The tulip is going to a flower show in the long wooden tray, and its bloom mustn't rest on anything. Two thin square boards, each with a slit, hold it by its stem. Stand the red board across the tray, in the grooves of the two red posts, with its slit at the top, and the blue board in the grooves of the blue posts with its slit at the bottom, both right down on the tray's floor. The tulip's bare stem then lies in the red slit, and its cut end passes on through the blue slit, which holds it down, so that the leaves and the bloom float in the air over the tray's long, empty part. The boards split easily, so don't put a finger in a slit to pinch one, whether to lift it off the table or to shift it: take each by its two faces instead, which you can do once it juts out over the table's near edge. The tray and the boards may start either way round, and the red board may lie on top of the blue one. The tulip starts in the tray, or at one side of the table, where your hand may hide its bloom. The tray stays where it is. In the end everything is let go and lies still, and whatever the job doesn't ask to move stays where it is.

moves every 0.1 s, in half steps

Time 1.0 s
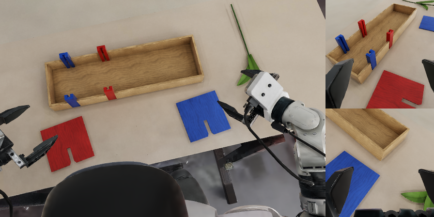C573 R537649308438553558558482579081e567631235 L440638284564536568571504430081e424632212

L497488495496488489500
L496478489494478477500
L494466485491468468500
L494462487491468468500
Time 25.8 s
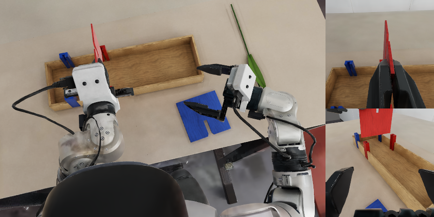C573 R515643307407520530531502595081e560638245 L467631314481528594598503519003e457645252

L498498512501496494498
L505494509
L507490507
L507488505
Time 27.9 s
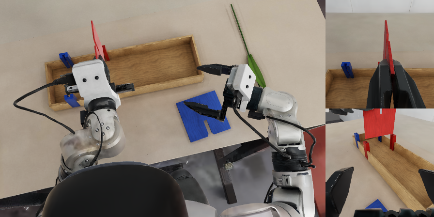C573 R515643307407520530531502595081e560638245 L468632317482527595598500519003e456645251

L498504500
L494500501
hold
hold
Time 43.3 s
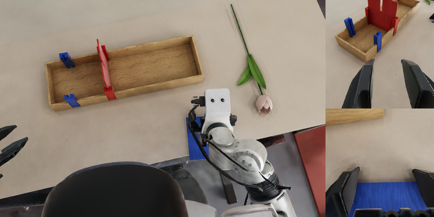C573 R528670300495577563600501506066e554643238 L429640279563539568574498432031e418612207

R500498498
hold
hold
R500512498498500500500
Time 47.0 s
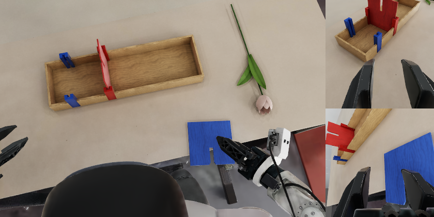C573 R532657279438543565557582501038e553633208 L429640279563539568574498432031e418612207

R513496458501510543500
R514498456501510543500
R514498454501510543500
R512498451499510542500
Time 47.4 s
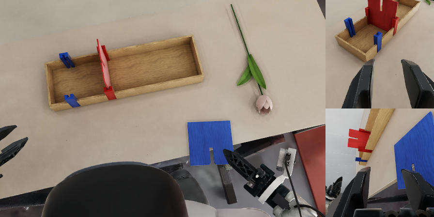C573 R533655272432524569534594500038e548631203 L429640279563539568574498432031e418612207

R508498453499508542500
R508498453499508542500
R508510453499510542500
R510520453497510542500
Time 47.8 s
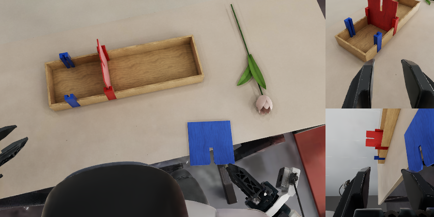C573 R534655264431505572508600500038e547630200 L429640279563539568574498432031e418612207

R508542467498508526500
R505556481496504511500
R504556490
R504540490
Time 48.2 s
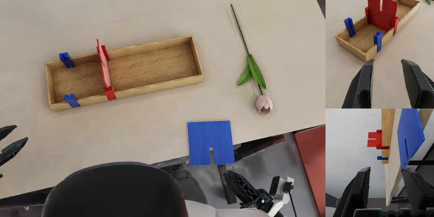C573 R534662262432499573498600500038e547632202 L429640279563539568574498432031e418612207

R504532490
R503530492
R503530492
R503528492
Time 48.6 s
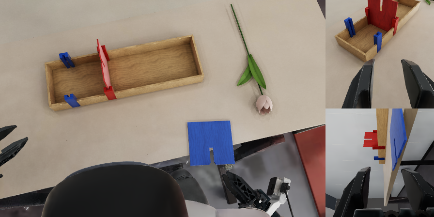C573 R534666262432499574498600500038e547634204 L429640279563539568574498432031e418612207

R501524492
R501524492
R501522492
R503522492
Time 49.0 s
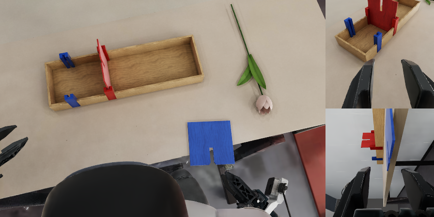C573 R534669262433498574498600500038e547635205 L429640279563539568574498432031e418612207

R503516492
R501510492
R501506492
R501504492
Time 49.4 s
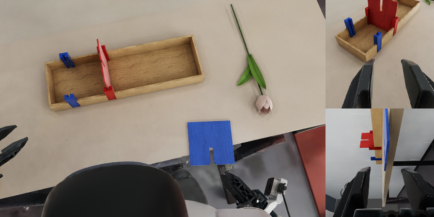C573 R534670262433499574498600500038e547635206 L429640279563539568574498432031e418612207

R501504492
R501504492
R501504492
R501504494
hold
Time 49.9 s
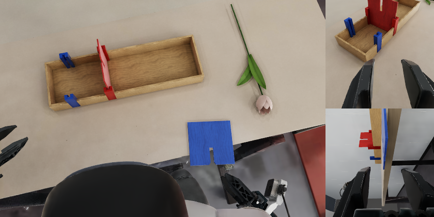C573 R534671261432500574499600499038e547635206 L429640279563539568574498432031e418612207

hold
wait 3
R500500526
R499500551
R498498569
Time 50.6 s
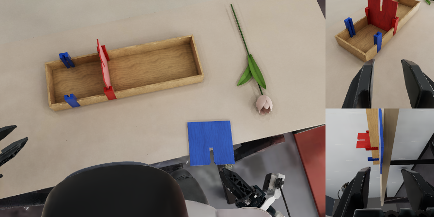C573 R534672266431501573500600498038e548637208 L429640279563539567574498432031e418612207

R502492571
R502494549
R504494525502502500478
R505496509500502500478
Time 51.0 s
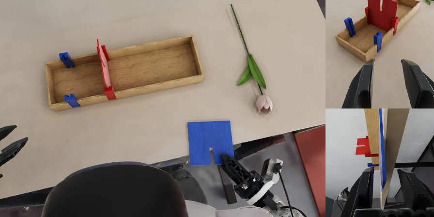C573 R534672273432502573500600498029e548639212 L429640279563539567574498432031e418612207

R503494507502502500487
R503492507
R501492506
R501494506
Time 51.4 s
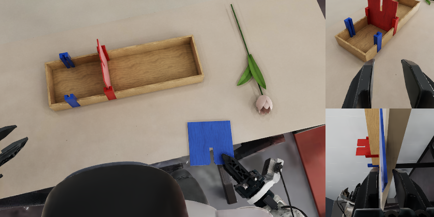C573 R534671273432502573500600498016e548639212 L429640279563539567574498432031e418612207

R499496504
R500498502502500502484
R500498502500500502484
R500500500500500502495
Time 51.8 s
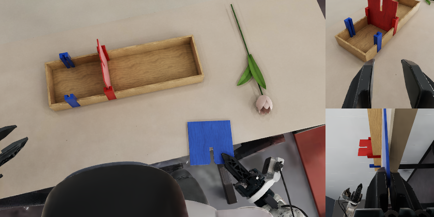C573 R534670274432500573499600499003e548639212 L429640279563539567574498432031e418612207

hold
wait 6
R500458500
R498412500
R500416502
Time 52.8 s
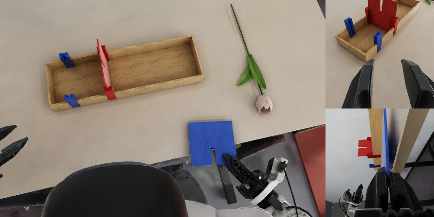C573 R534665273432505573501600495003e548638209 L429640279563539567574498432031e418612207

R497440506510500504498
R499476504508500503498
R502484502506502503498
R502486502506502503498
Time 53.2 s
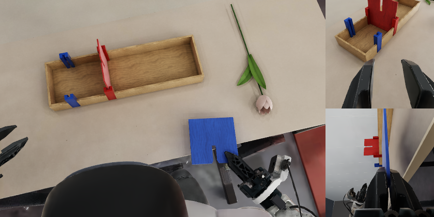C573 R534661273432503573501600496003e548637208 L429640279563539567574498432031e418612207

R502486502506502503498
R500490502
R500494500
hold
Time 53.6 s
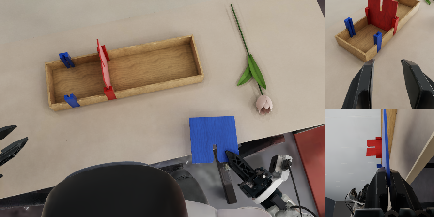C573 R534660273432501574500600498003e547637208 L429640279563539567574498432031e418612207

hold
hold
hold
R471490501512490500498 L517496493492504486500
R445478503526478500498 L533494485487508471500
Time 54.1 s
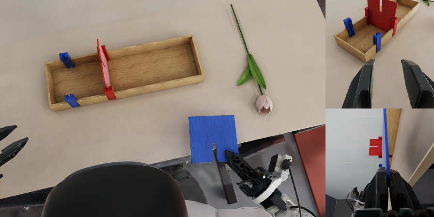C573 R532658274431497572499600503003e547637208 L431640279565537566573494432031e418612207

R421476501533468498498 L548492482482510460500
R415474500535466498498 L550492480481510458500
R415474500535468498498 L552492481481512458500
R415474500537468498498 L552492481481512458500
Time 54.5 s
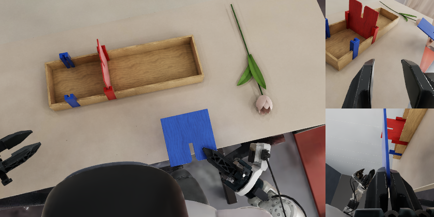C573 R519653274419483557497597524003e546640211 L439638276576527559565471430031e417613208

R415474498537466498498 L552492479481512458500
R413474497537466498498 L552492479479512458500
R414474495537466498498 L552490479479512458500
R414474495537466498498 L552492479479512458500
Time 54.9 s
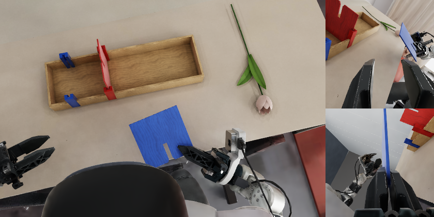C573 R507648275412474539492591541003e545643215 L446637273584516552553452430031e417614208

R417476496533468498498 L548492480480510460500
R428480496529472499498 L542494481484510465500
R440484494525476498498 L535494484485508469500
R461492493514484498498 L524496488491506480500
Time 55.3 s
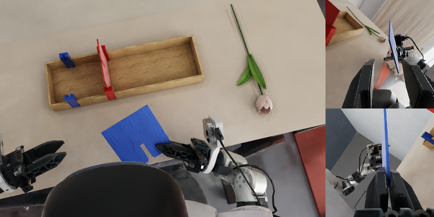C573 R496644275407469519484582555003e543646222 L453636271588503547538437433031e418616209

R466492494513488498498 L520496491493504485500
R468492497513488498498 L520496491493504485500
R466490498514486498498 L520496491493504485500
R470494497513488498498 L517498493494504487500
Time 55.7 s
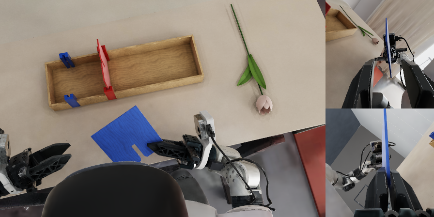C573 R491642275406468511481578560003e543647225 L456635270589497545531431434031e418617209

R474496498510490500498 L513498494494504489500
R474496496508490499498 L513498494494504489500
R474494498508490499498 L514498492494504489500
R474494496509490497498 L514498492496504489500
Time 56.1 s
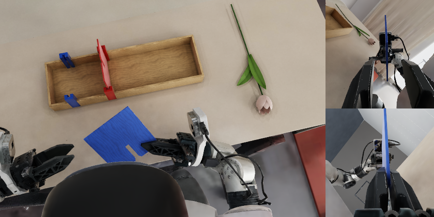C573 R488641275406468507479575562003e542648227 L457635269590495544527428436031e418618209

R480498497507494497498 L511498494497502491500
R486500498504496499498 L509498495497502493500
R490500498 L507498497
R490500498 L505500497
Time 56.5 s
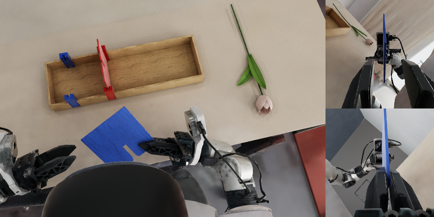C573 R487641275405468505478574563003e542648228 L458635269590492543524427436031e418619209

R490500496 L505500497
R490498496 L502500498
R492498497
R496498499
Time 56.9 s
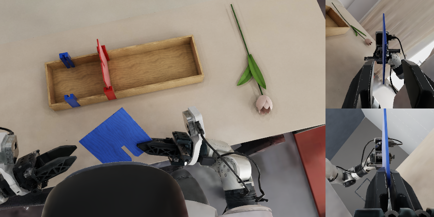C573 R486641274405468503477574563003e542648229 L459635269590492543524426436031e418619209

hold
hold
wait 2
L519496509
L532494516498502498500
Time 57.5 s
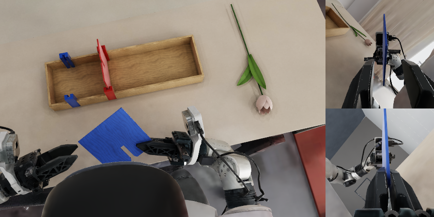C573 R486641274405468503477574564003e541648229 L460634270590491543523427436031e418619210

L539494519
L527500511
L521502508
L521500508
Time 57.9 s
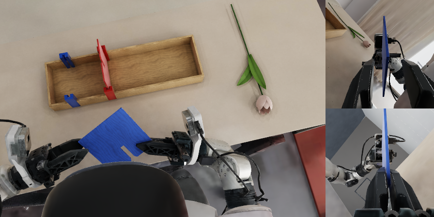C573 R486641274405468503477574564003e541648229 L465634272590491542522426437031e418621212

L521498508
L519498505
L519500505
L519498507
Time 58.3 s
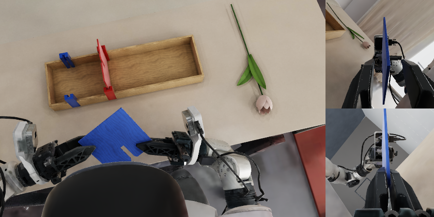C573 R486641274405468503477574564003e541648229 L468633273590491542522426437031e419623213

L519498507
L513500504
L508500501498500500484
L504500499498500500484
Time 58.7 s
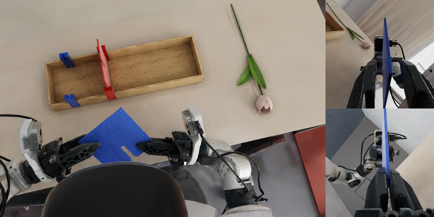C573 R486641274405468503477574564003e541648229 L469633274590491542522425437021e419624214

L502500498500500500490
hold
hold
hold
L502500500500500502483
